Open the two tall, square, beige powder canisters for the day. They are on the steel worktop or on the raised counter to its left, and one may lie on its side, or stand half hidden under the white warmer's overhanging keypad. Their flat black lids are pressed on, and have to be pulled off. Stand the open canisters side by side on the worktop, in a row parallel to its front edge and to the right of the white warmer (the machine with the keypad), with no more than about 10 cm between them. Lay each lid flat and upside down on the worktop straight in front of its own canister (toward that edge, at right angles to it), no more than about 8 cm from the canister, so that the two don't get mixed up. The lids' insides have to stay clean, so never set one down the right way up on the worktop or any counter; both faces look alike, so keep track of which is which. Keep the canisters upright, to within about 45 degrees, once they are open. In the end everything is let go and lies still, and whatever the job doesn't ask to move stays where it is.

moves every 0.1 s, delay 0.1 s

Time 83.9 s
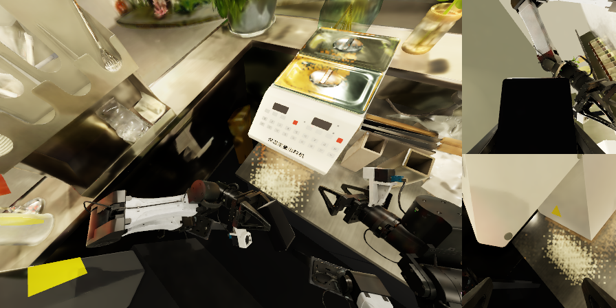C562 R556622276458551575586548515094 L512602252583471452549579536070

R453463441485474515500
R457462439485474514500
R459463439484474514500
R462464439484474514500
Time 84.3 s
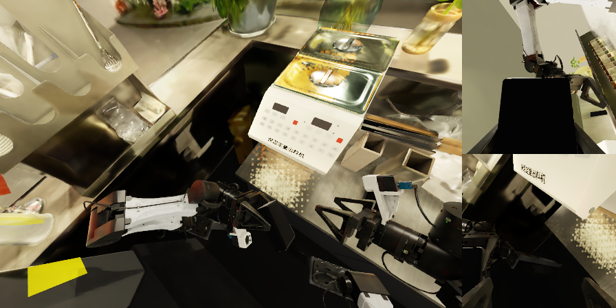C562 R543607262436551558574561528094 L512602252583471452549579536070

R463464438484474514500
R469474448486478512500
R475483459489483509500
R481492470492488506500
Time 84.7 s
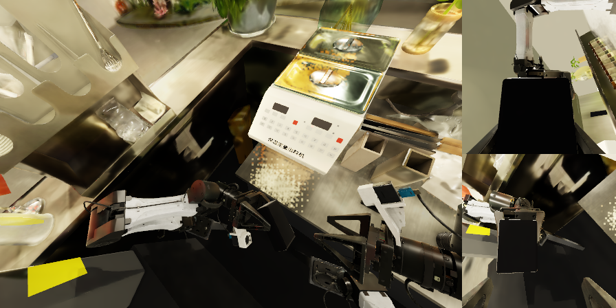C562 R533596249420548536559572536094 L512602252583471452549579536070

R486492477494492505500
R489491482496494504500
R493491487497496504500
R493495490499497503500
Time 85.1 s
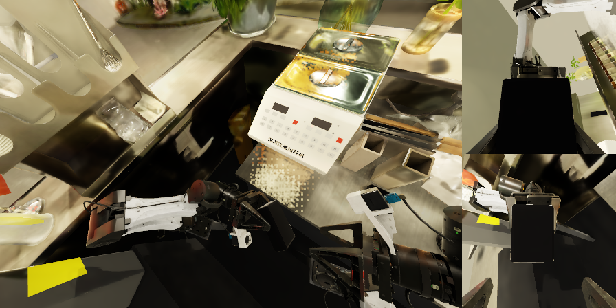C562 R529595244416548527554576535094 L512602252583471452549579536070

R493498494
R492500495
R494502498500500501500
R496502499
